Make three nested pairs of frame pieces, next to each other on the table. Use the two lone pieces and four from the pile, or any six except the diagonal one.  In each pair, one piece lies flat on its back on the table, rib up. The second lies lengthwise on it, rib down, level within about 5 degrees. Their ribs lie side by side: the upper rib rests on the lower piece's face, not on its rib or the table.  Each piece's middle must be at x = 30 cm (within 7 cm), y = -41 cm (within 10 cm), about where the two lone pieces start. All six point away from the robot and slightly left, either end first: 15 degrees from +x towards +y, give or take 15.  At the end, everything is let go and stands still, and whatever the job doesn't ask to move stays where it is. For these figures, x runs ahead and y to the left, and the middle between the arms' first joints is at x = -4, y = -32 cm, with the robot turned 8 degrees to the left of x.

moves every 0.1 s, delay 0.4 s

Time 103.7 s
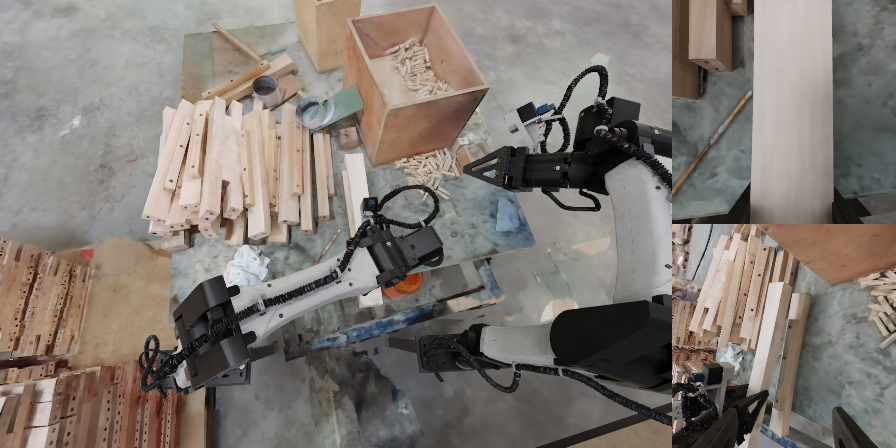C569 R569620324429561534570567526060 L521661298494589546600502508040

L495488507507498499490
L496485507507498498490
L496483508507498498490
L496484507507498498490
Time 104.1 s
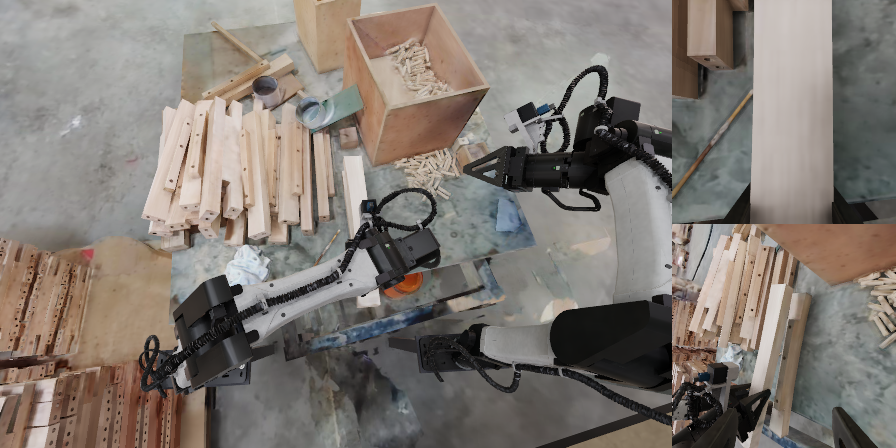C569 R569620324429561535570567526060 L521663298494588546600503508040

L495484507507498499490
L495484507507498499490
L495484507507498499490
L495483507507498499490
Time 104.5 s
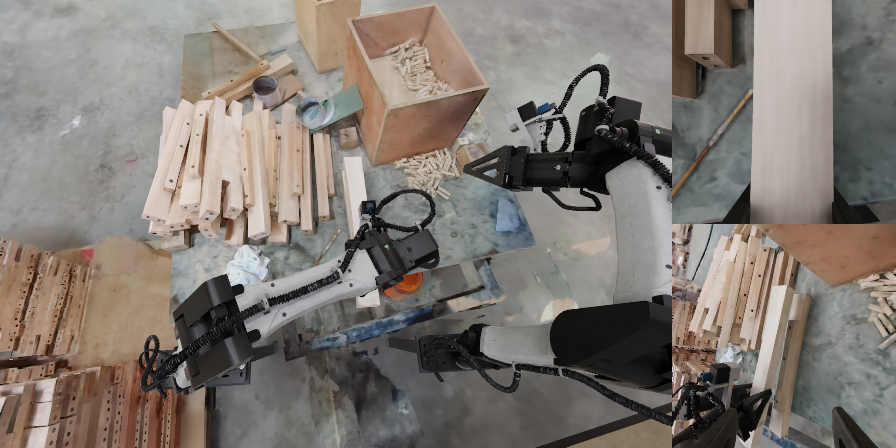C569 R569619324429561535570566526060 L521663298494588546600502508040

L495483507507498499490
L495484507507498499490
L495484507506498499490
L495484507506498499490
L495484507506498499490
L495484507506498499490
L495484506506498499490
L495484506506498499490
L496485504505499498490
L497486503504499498490
L497486503504499498490
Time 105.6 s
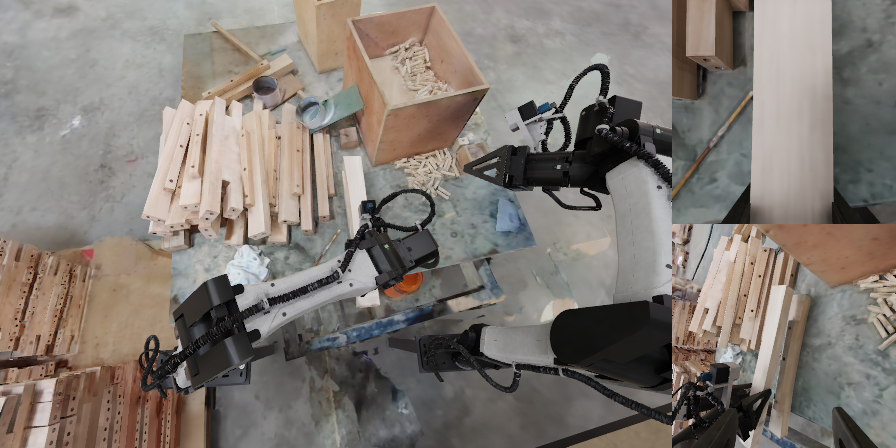C569 R569619324429561535570566526060 L520663299493588548600503509040

L498485503504499497490
L498485503504499497490
L498486502504499497490
L498485502504499497490
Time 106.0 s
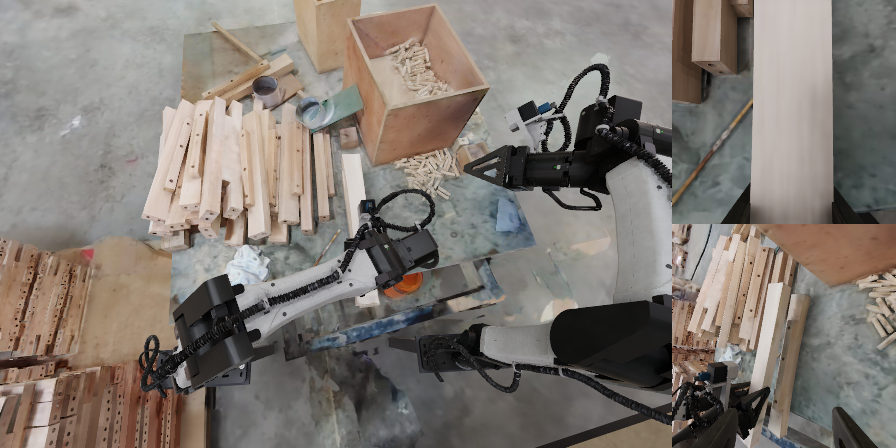C569 R569619324430562535571566526060 L520663299492587549600504509040

L498485502504499497490
L499484502504499497490
L499484502504499497490
L499486502503499497490
L498488502503499497490
L498493502503499497490
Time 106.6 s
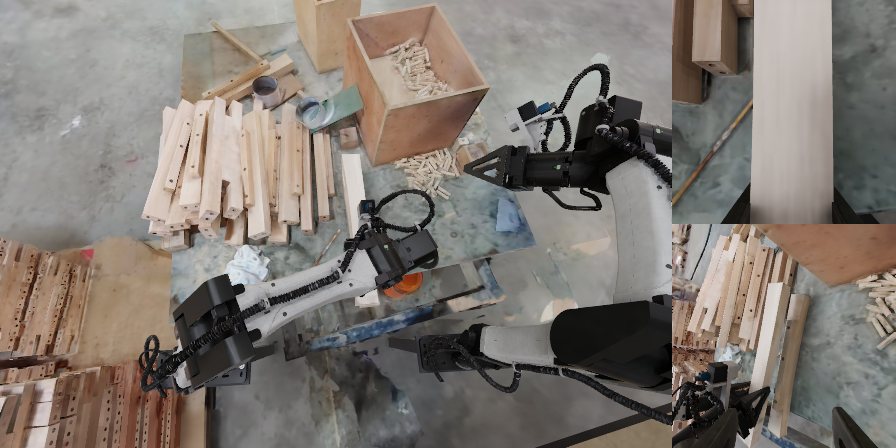C569 R569619324430562535571566526060 L520663299492587549600504509040

L498498502503499497490
L500501502503498497490
L502502503504498497490
L506502504504498496490
L508505503503498497490
L509507503503498498490
L510510502502498499490
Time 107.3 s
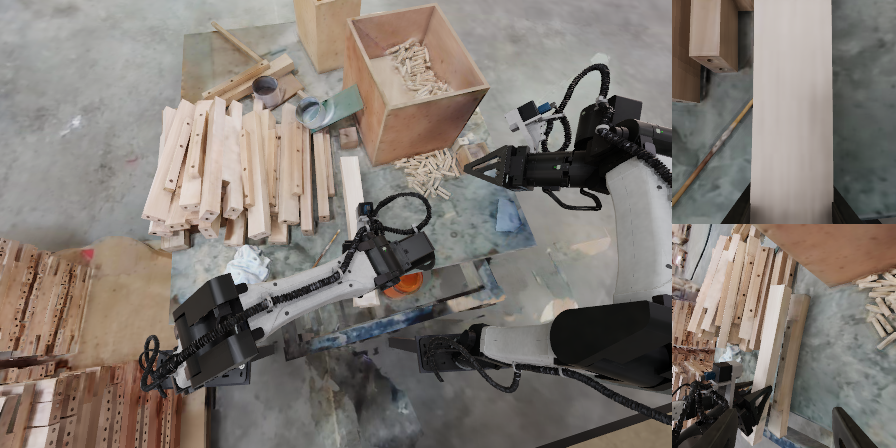C569 R569619324430562535571566526060 L519666299492587549600504509040

L510511502
L509509502
L509503502503499498516
L510499503503499497516
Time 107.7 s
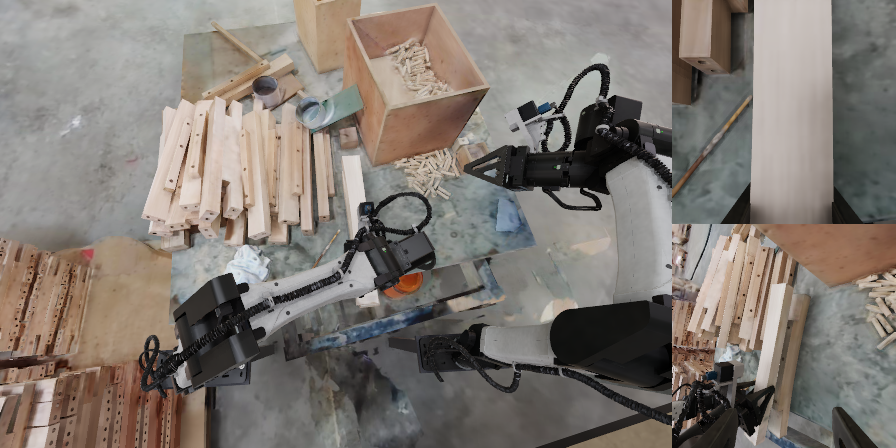C569 R569619324430562535571566526060 L521667300494587550600502509040

L509494502503499497515
L507491498
L505482496
L503472495
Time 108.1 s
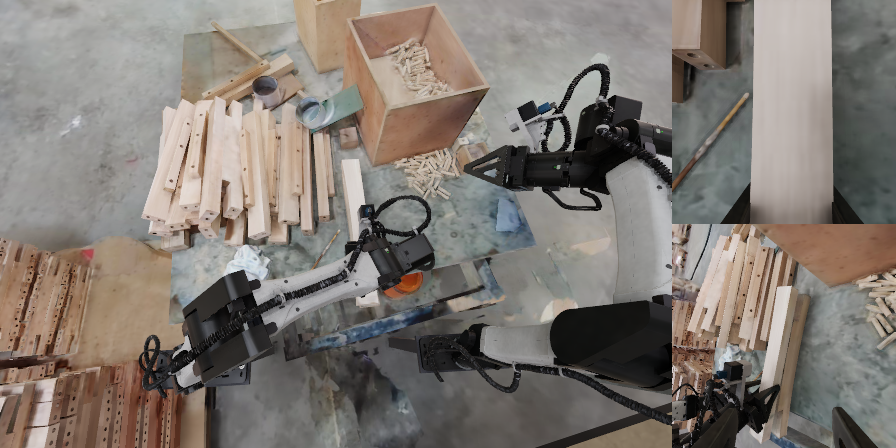C569 R569619324430562535571566526060 L521669301492585551599503510054

L496460496497499499500
L490451496497499499500
L476445498495500499500
L463442502494500499500
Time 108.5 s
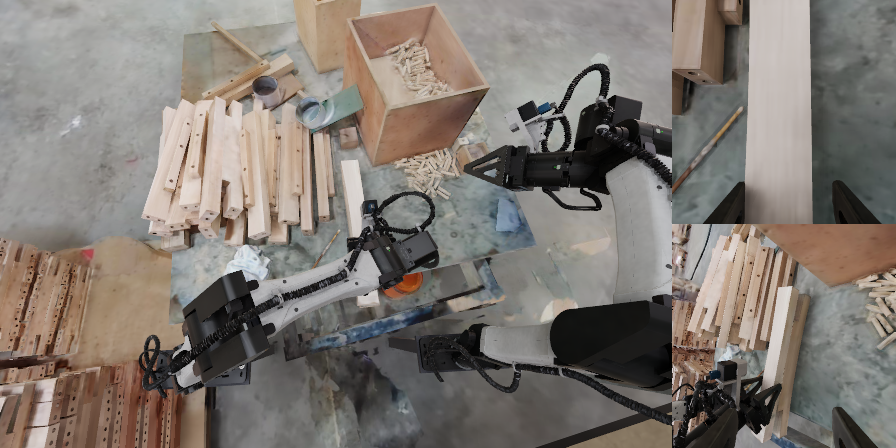C569 R569619324430562535571566526060 L523665303494584554599501511055

L450446508493500499500
L446452509492501499500
L450466504491503499487
L457478500490505499487
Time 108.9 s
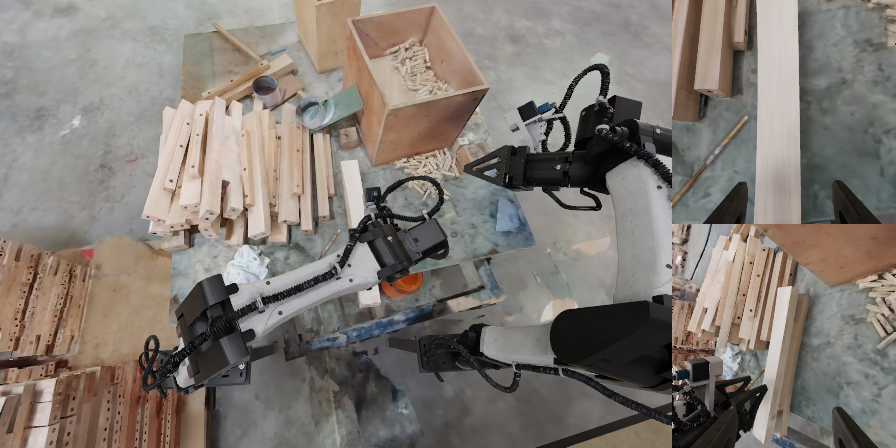C569 R569619324430562535571566526060 L520650306495583555599497512055

L463487497489506499492
L476499491489506500500
L476501492489506500500
L474501494489506499500
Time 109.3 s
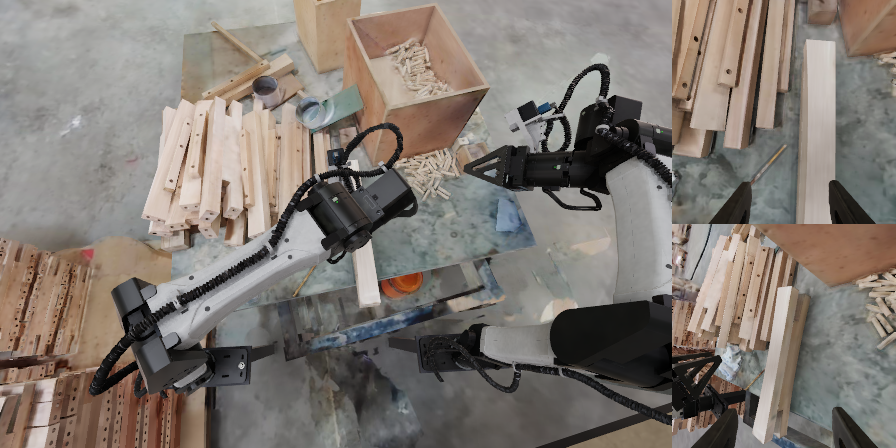C569 R569619324430562535571566526060 L505635313495582557598494517047

L467497498489505497500
L474497496490505497500
L476497494491506496500
L477499494490507496500
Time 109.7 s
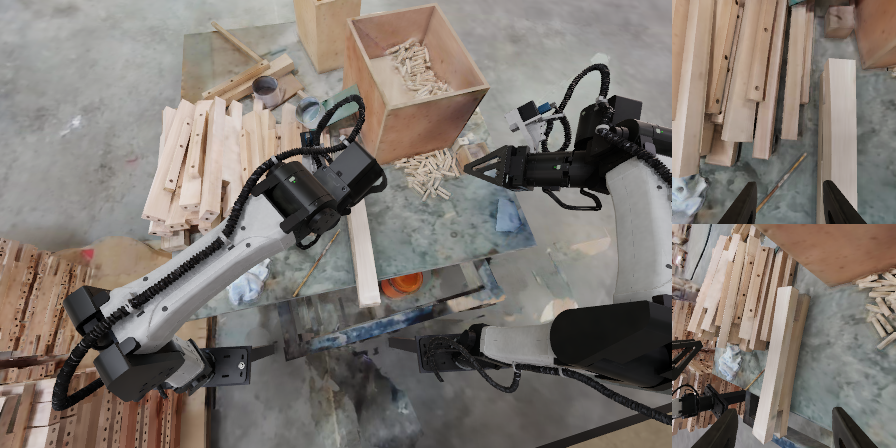C569 R569619324430562535571566526060 L493630317494584554599496516043

L472499498490507496500
L479499496491506496500
L480499496492506495500
L480499496492507494500
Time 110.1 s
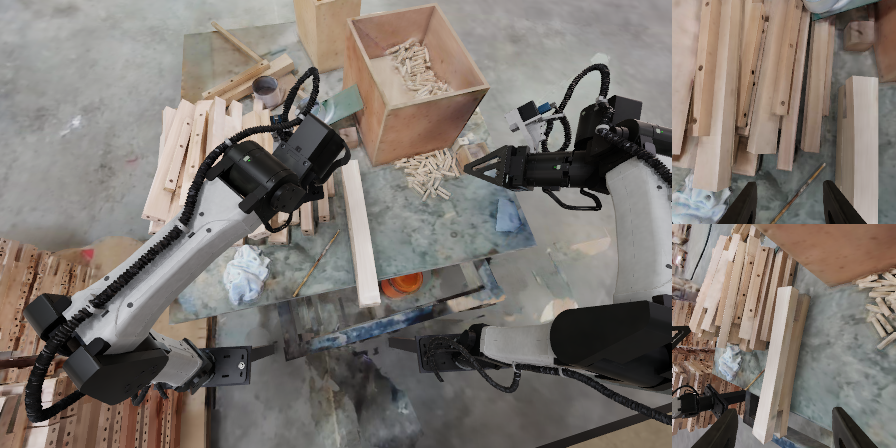C569 R569619324430562535571566526060 L482627321495585552598495518043

L474497500492507493500
L481498498493506494500
L484499498493507494500
L485498500494508493500
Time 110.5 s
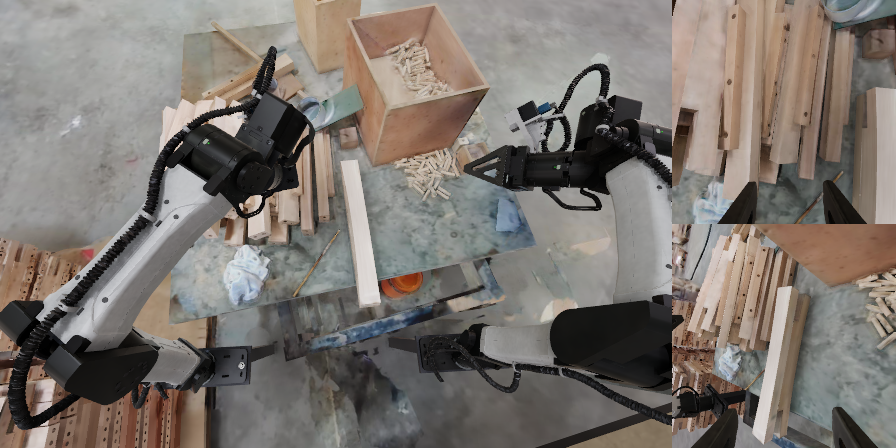C569 R569619324430562535571566526060 L471625326494586550598496519043

L479495504494508492500
L485494502495506492500
L487495504496507491500
L488500505495508491500
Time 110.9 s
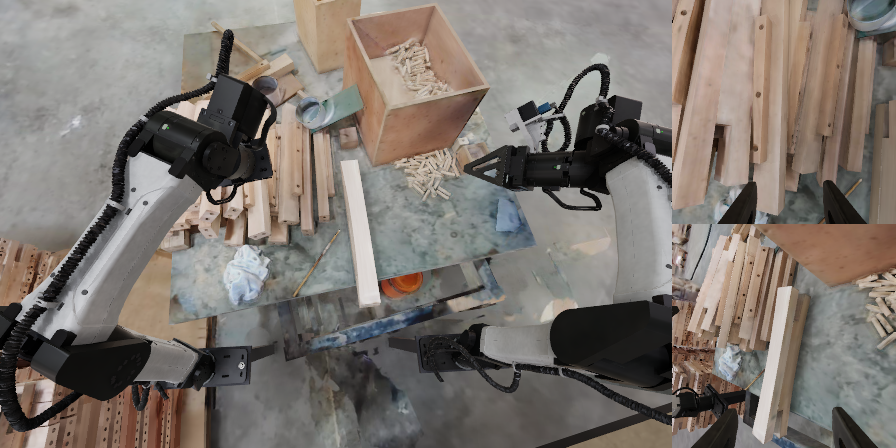C569 R569619324430562535571566526060 L460625329494588547598496519043

L482502509495508491500
L488502508495507492500
L491509510494508491500
L491514512493509491500
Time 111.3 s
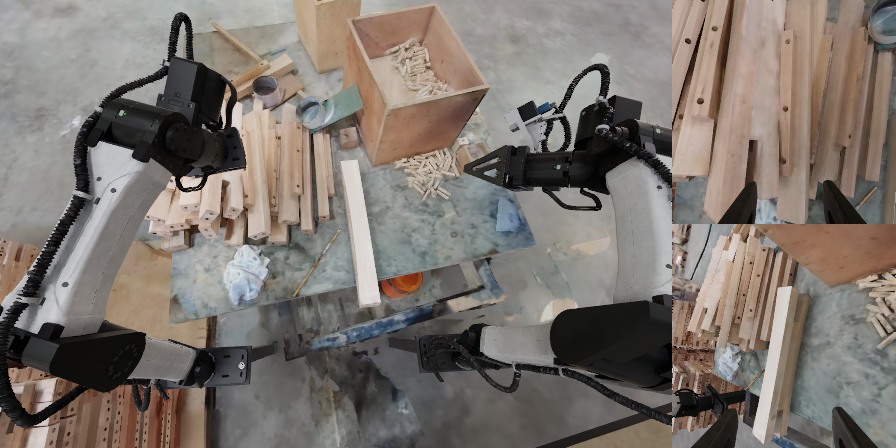C569 R569619324430562535571566526060 L449623332494588547598495521043

L485516515493508490500
L491513511495507491500
L494516511495507490500
L495519513496508490500
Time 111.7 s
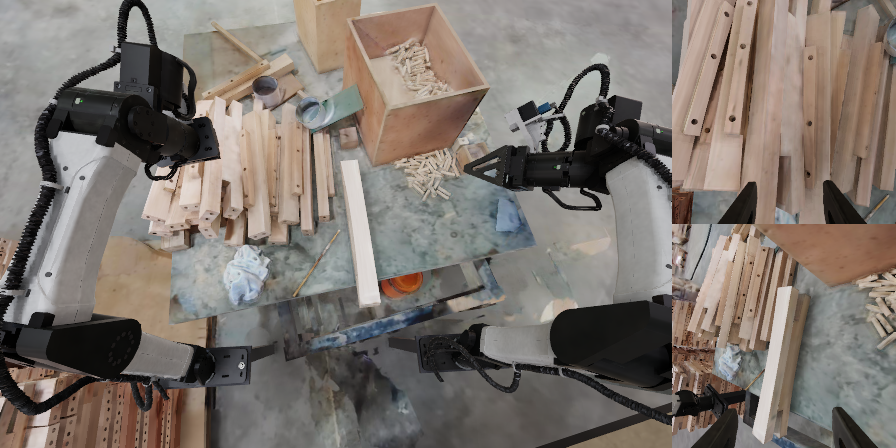C569 R569619324430562535571566526060 L438622337496589546598494521043

L491523518496508489500
L488530520497506489500
L493529522499507489500
L501527521501507490500
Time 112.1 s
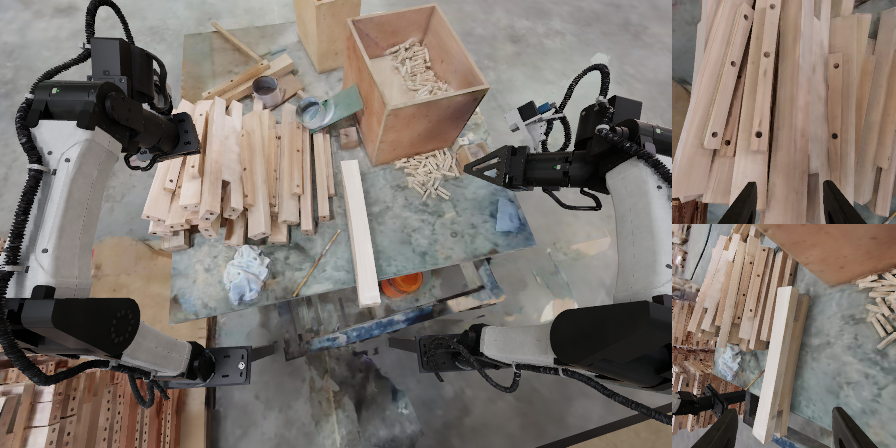C569 R569619324430562535571566526060 L428625340496590543597494522043

L507526518500507490500
L510528515499507490500
L512528513499506490500
L512527511499506490500
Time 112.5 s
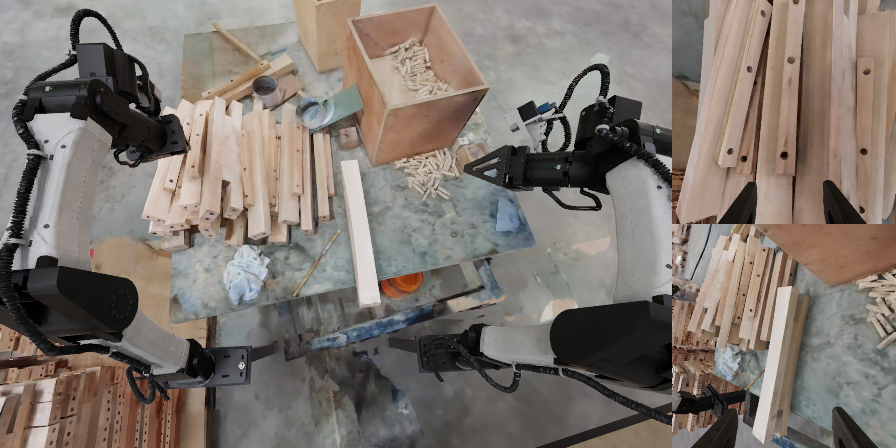C569 R569619324430562535571566526060 L419631344497591540597493523043

L513525509499506490500
L513523509499505490500
L514523509498505490500
L515521508498505490500
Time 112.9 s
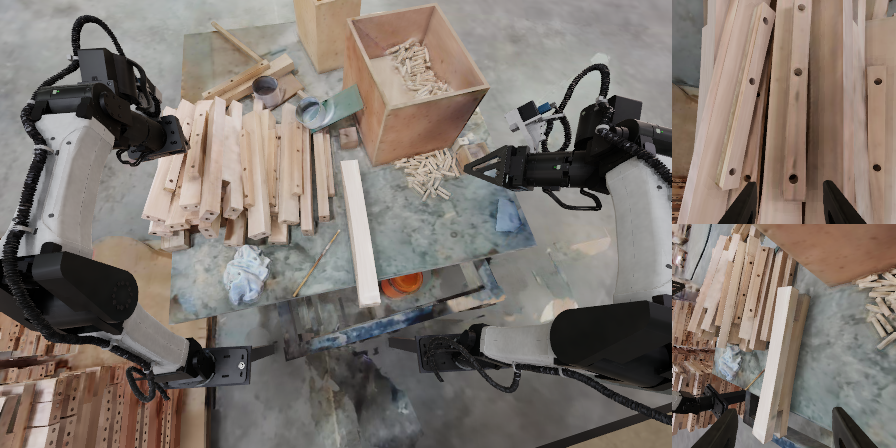C569 R569619324430562535571566526060 L416636347498591541597492521043

L515522507498505490500
L515521507499505490500
L515520506499505491500
L516518505498505491500
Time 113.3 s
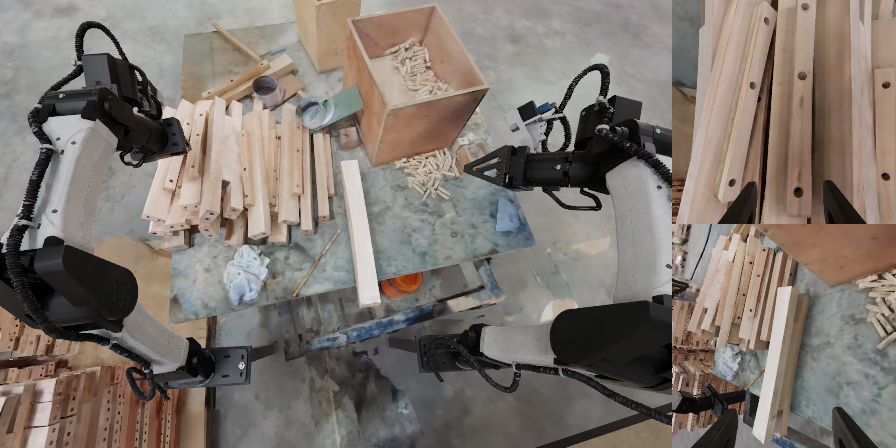C569 R569619324430562535571566526060 L416639348499591541597492521043

L516516504498505491500
L516516504498505491500
L516515503498505491500
L516515503498504490500
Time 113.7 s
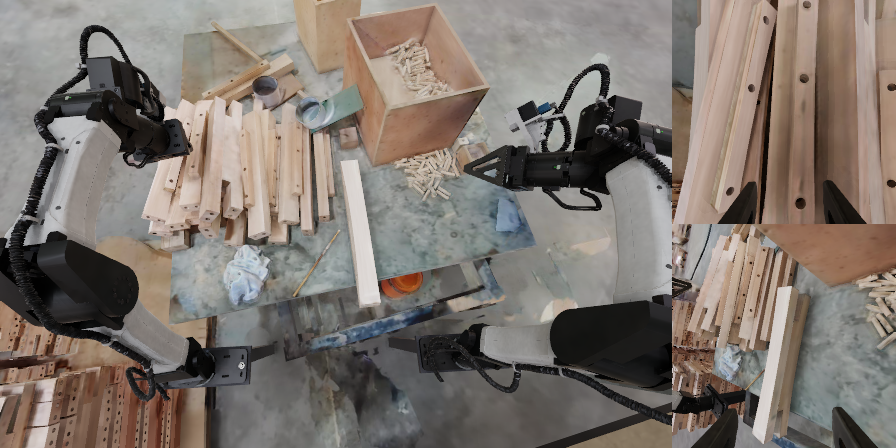C569 R569619324430562535571566526060 L415641349499591541597492521043

L516515503498504490500
L516515503498504490500
L516515503498504490500
L516515503498504490500
L515513502498504491500
L513508501499503493500
L510502501500503495500
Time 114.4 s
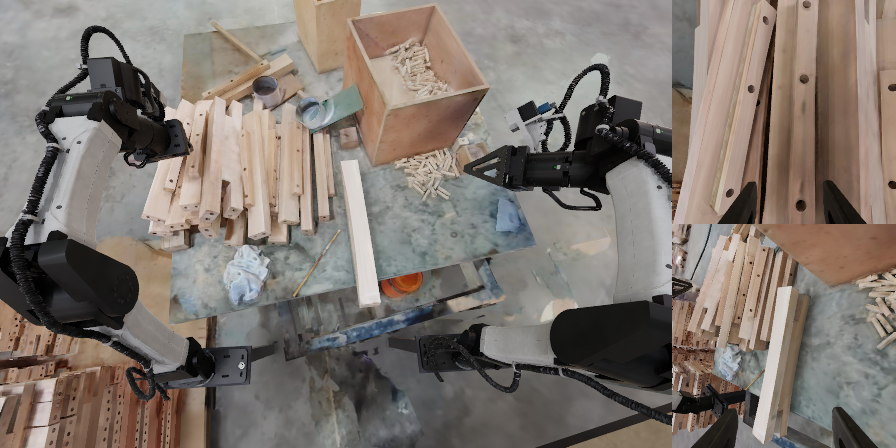C569 R569619324430562535571566526060 L416641350500591541598491520043

L508499501501502496500
L508499501501502496500
L507499501501502496500
L507499500500502496500
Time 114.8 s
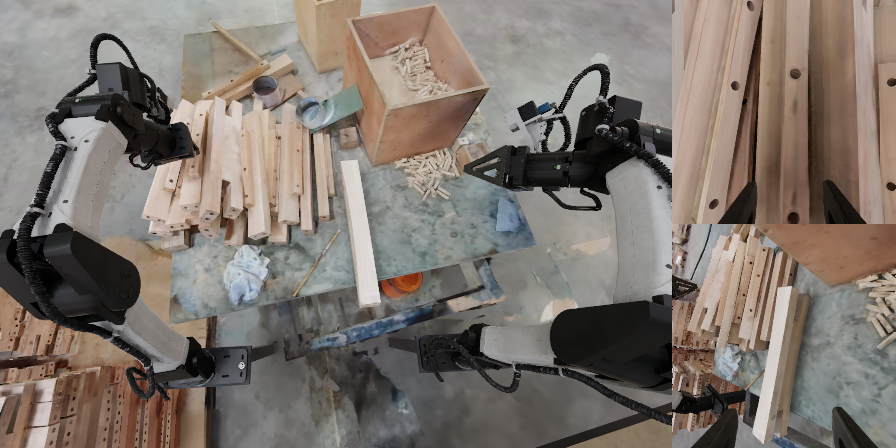C569 R569619324430562535571566526060 L417645350504592539597487519043

L507499500500502497500
L507500500500502497500
L506500500500502497500
L506500500500502497500
